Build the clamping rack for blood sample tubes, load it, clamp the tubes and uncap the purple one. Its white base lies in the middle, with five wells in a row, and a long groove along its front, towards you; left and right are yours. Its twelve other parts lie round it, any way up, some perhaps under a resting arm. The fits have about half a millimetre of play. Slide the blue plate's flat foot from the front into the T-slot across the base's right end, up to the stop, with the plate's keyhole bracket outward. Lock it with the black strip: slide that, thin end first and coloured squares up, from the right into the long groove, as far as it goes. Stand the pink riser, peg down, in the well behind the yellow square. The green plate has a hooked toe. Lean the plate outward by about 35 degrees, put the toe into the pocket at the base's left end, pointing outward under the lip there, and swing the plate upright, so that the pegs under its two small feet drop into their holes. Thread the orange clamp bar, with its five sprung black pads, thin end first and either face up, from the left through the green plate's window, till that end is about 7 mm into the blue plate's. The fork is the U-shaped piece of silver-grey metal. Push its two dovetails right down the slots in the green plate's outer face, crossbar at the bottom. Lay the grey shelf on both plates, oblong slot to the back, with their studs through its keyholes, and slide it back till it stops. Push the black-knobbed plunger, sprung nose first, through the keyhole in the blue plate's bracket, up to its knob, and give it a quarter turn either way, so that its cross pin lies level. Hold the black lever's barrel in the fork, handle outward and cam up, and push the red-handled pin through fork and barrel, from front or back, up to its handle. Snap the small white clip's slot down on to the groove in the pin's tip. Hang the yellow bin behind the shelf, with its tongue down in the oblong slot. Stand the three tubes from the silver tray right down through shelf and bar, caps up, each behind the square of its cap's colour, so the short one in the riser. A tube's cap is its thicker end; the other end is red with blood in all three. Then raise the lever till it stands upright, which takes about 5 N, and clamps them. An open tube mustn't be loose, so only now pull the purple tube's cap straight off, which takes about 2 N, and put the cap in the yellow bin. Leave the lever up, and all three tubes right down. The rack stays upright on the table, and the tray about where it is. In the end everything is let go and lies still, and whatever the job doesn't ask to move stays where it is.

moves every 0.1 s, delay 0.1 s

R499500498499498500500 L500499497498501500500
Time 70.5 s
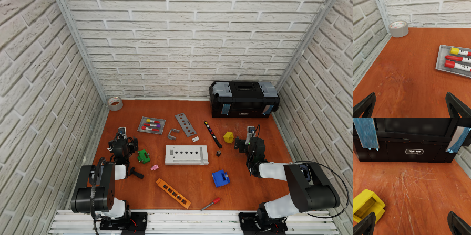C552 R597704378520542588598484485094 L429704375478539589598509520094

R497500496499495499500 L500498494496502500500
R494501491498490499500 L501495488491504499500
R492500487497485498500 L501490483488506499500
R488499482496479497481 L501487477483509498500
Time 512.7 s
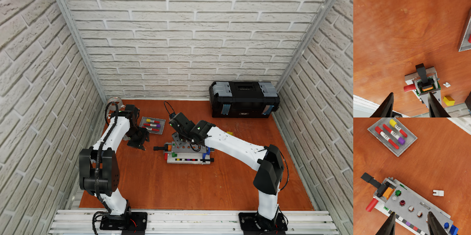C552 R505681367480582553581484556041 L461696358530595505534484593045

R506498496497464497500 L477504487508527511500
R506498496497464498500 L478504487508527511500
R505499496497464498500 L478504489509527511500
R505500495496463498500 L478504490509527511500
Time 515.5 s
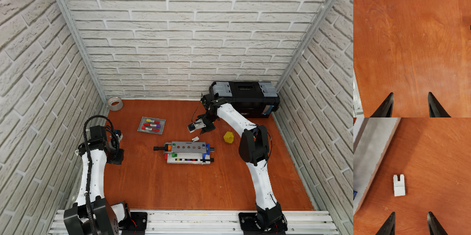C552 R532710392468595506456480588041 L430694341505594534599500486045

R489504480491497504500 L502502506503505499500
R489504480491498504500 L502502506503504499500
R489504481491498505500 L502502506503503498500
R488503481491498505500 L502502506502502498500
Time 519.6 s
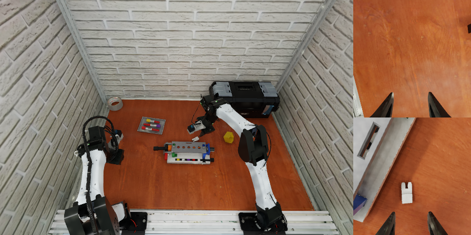C552 R531711388465594498455485588041 L430695343508593536598499482045

R496499498
hold
hold
hold
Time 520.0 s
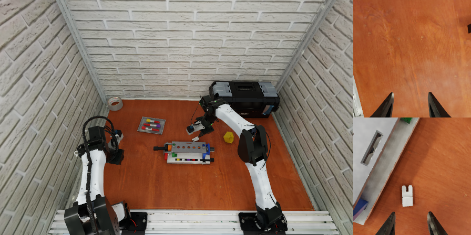C552 R530710387465594498454485588041 L430695343508593536598499482045

hold
R500502501
R500504500498500500500
R499508499497500499500
R498510499497500498500
R499512497496501498500
R498512496496501497500
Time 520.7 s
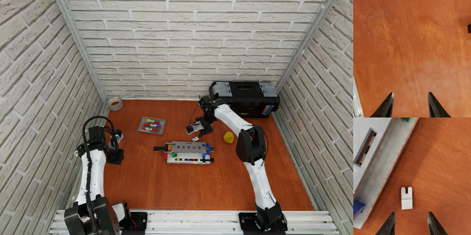C552 R529713387465594496454487588041 L430695343508593536598499482045

R498511496496501497500
R498511497497500497500
R499512497496500497500
R500512497496500497500
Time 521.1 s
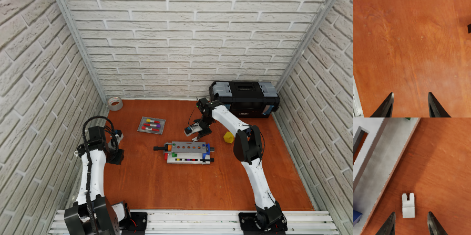C552 R528716387467594492454491589041 L430695343508593536598499482045

R500512497496501496500
R500512496496501496500
R500509496497501497500
R501508496498500497500
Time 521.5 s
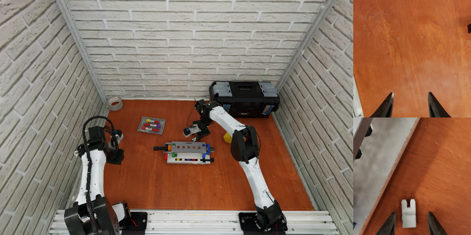C552 R527720386468594489455496589041 L430695343508593536598499482045

R502508497498500497500
R502508497498500497500
R502509498498500496500
R502508497498500496500
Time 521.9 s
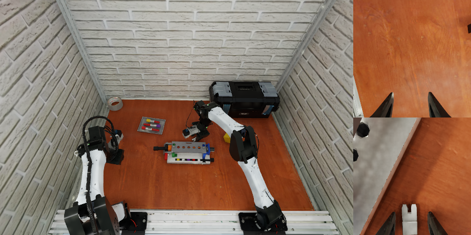C552 R526722386469594487455498589041 L430695343508593536598499482045

R502505498498500497500
R504503498499500497500
R504502499
R504502499
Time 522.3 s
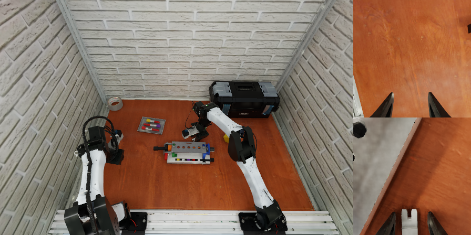C552 R525723385470594485455499589041 L430695343508593536598499482045

R504502499
R504502499
R504502499
R504502499
R504502499
R504502499
R504502499
R504502499
R504502499
R504502499
R504502499
R504501499
R503501499
R503501499
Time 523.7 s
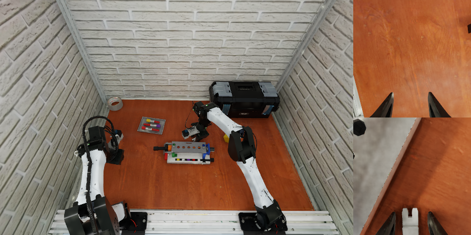C552 R526723385471595485455500589041 L430695343508593536598499482045

R502501499
R502501499
R502501499
R502501499
R502501499
R502501499
R502501499
R502501499
R502501499
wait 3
R501501499500500500460
R501500499500500500460
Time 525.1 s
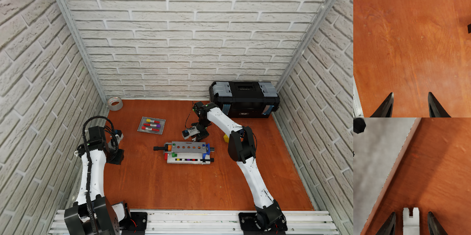C552 R526724385472595486455500589031 L430695343508593536598499482045

R501500498499500500480
R501500499499500500482
R501500499499500500482
R501500499499500500482
R501497499500500500490 L505498499502501501500
R501494499502500501490 L510497497503502502500
R501487499504500502490 L521493492507504504512
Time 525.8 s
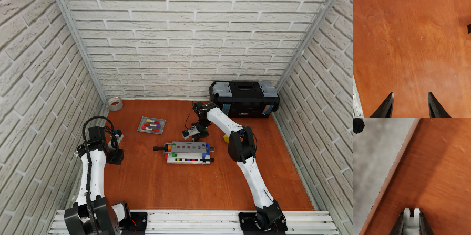C552 R526724385472595486455500589019 L431694342508593537598499481045

R501480499506500503490 L529490489509506505512
R499473501508501504490 L534488486511506507507
R497466505510502505490 L533487486511505507500
R495462509511502506490 L529490488511503507500
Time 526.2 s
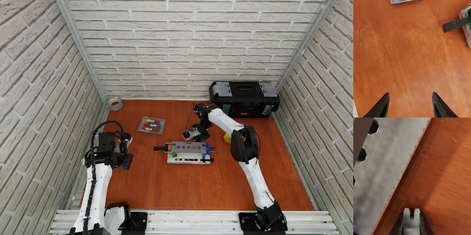C552 R528723382472595486455500589019 L442691338509588546595506470057

R492457509510504506490 L527490488510501507500
R492456506508507506490 L527491489511500508500
R492458501505508506490 L526490490511499508500
R491456497502511506490 L524489490512497508500
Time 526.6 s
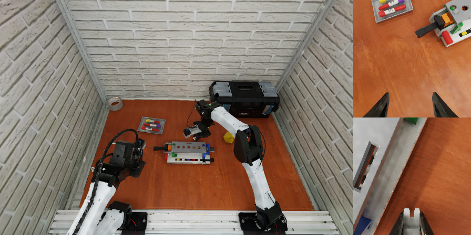C552 R527716383469595491459495591019 L457687333512583555590515458057

R489454495500513506490 L522488492513496508500
R488453491498515506490 L520487492514495508500
R486451490497516507490 L519486493515494508500
R485448490497517508490 L520484494516494508500
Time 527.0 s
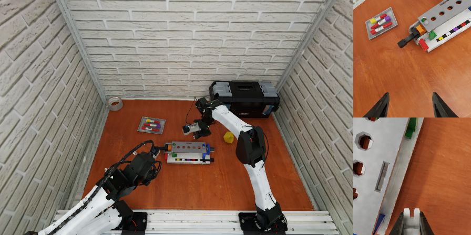C552 R526709381468594492470498595019 L470684327515576563583524450057

R486446491497518509490 L520481497517494508500
R486448490496518509490 L522475498519495506500
R486450489495518509490 L524472498520496505500
R485453490495517509490 L525473498520497504500
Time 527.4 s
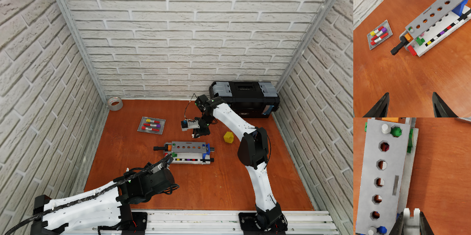C552 R524700377465593492487504599019 L481682322513571570577537448057

R485452487493520509490 L527474500520498504500
R484450485492522509490 L530475502521500504500
R483449483491524509490 L526477506519500503500
R482449482491525509490 L522481509517500502500
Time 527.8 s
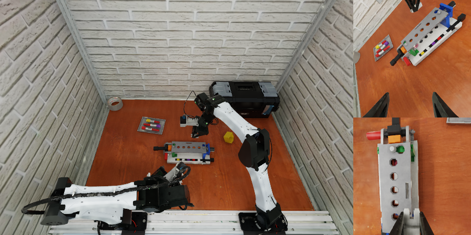C552 R521694373462592489506514599019 L492679319513562578572548450057

R482452482490525510490 L514484513513498500500
R483455482489525510490 L509486513511498500500
R483460482487525509490 L505487511509498500500
R484465481486525508490 L503488509508499500500
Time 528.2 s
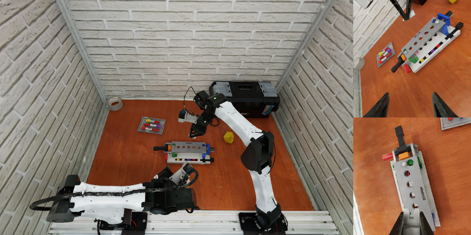C552 R517685368456589489529526592019 L497678320514556581571552452057

R484468480485524508490 L501489508507498501500
R484469480485524508490 L499490508507498502500
R484468481486524508490 L498491507507498502500
R483468483486524508490 L498491507507498502500
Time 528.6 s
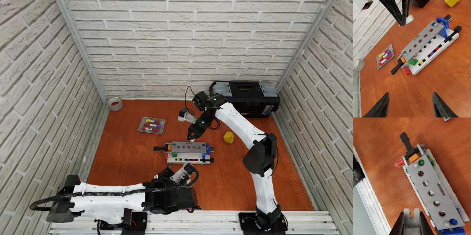C552 R515681362453587484549541577019 L498678321515555582571551452057

R482468483486523508490 L498491507506497502500
R482470484486523508490 L497491507506497502500
R482472484486522508490 L497491507506497502500
R482473484485522508490 L497491507506497502500
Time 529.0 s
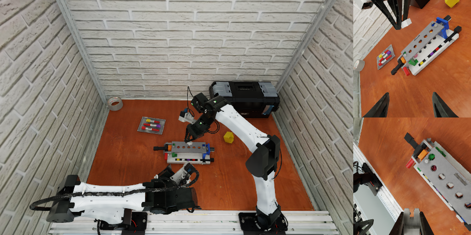C552 R512678356450584480565552555019 L498678321515555582571552452057

R482474485485522508490 L497491507506498502500
R482476485485522508490 L497491507506498502500
R482478485485521507490 L497492507506497502500
R481479485485521507490 L497491507506497502500
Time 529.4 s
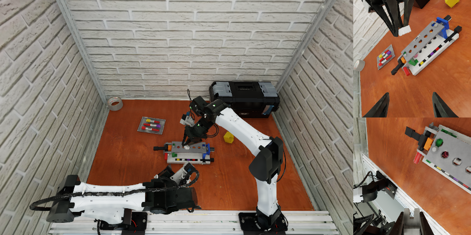C552 R509678350446581476575559529019 L498678321515555582571552452057

R480482486485520507490 L497492507506497502500
R481485486485520507490 L497492507506497502500
R481488487485520506490 L498491507506497502500
R481490487484520506490 L498491507506497502500
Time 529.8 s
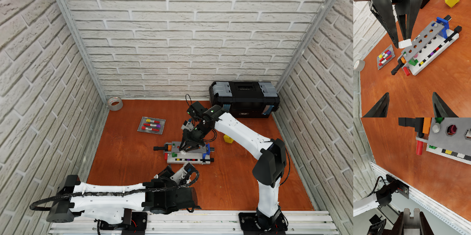C552 R506680343443577472580560501019 L498678321515555582571552452057

R480491489485518507490 L497492507506497502500
R481492491487516507490 L497492507506497502500
R483490494491514507490 L497491507506497502500
R484487496494511508490 L498491507506497502500
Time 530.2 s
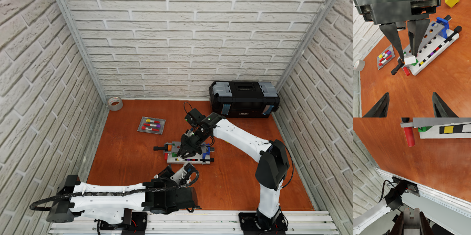C552 R503685338441574468580554475019 L498678321515555582571552452057

R486485498496509508490 L497492507506497502500
R487483499498507509490 L497491507506497502500
R488484500499506508490 L497491507506497502500
R489484499500504508490 L497491507506497502500
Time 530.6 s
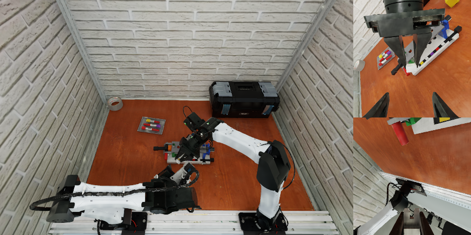C552 R501688336438571467578550462019 L498678321515555582571552452057

R489484499500503508490 L497492507506497502500
R489484499500503508490 L498492507506497502500
R491483500501502508490 L498492506505498502500
R491482501503501508490 L498493505505498501500
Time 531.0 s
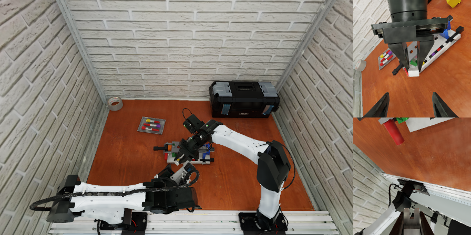C552 R500689335437570466576547456019 L497677321514554583571553453057

R492481501504500508490 L499493505505498501500
R493480502505500508490 L499493504505498501500
R494480501505500508490 L499493504504499501500
R494480502505499508490 L499493504504499501500
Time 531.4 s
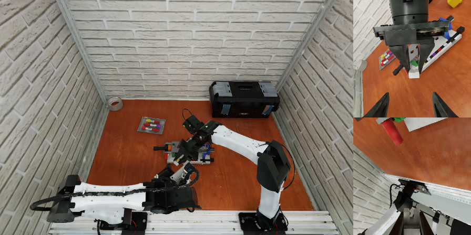C552 R500690335437570466576547454019 L497677322514554583571553454057

R494480502505499508490 L499493504504499501500
R493480502505499508490 L499493504504498501500
R493480502505499508490 L499493504504498501500
R493480502505499508490 L499493504504499501500
R493480502505499508490 L499493504504499501500
R493480502505499508490 L499493504504499501500
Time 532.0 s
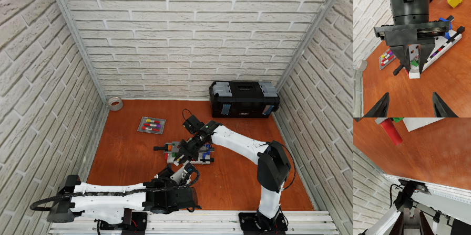C552 R500689335436570466575547454019 L497677322514554583571553454057

R494481502505499508490 L499493504504498501500
R495484501504499506490 L499494504504498501500
R496486501504499506490 L499494504503499501500
R496487501504499505490 L499494503503499501500
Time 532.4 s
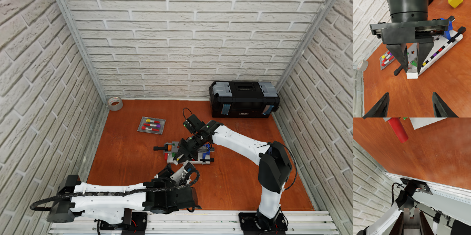C552 R499688335435569467574549455019 L497677322514553584571554454057

R496487501503499505490 L500495503503499500500
R496487501503499505490 L500494503503499500500
R497487501503499505490 L500495503503499500500
R497487501504499505490 L500495502
R497487501504499505490 L500495502
R496487501504499505490 L500495502
R497487501503499505490 L500495503
R497487501503499505490 L500495502
R497487501504499505490 L500496502
R497487501504499505490 L500496502
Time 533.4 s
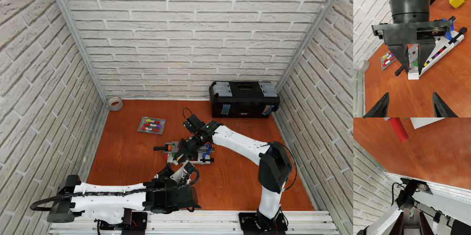C552 R499688335435568467574549455019 L497676322513552584571555455057

R497487501504499505490 L500496502
R497488501504499505490 L500496501
R497488501504499505490 L500496501
R497489501503499504490 L500496501
R497492501502499504490 L500496502
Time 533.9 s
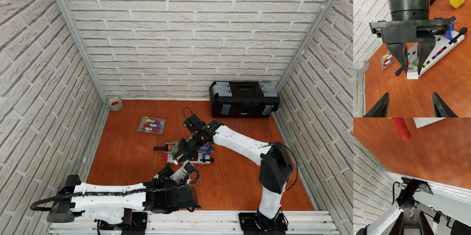C552 R499687335434568468574551455020 L497676322513552584571555455057

R497493501502499503490 L500496502
R497493501502499503490 L500497501
R497493501502499503490 L501497501
R497493501502499503490 L501497501
R497493501502499503490 L501497501
R497493501502499503490 L501497501
R498494501502499503490 L501497501
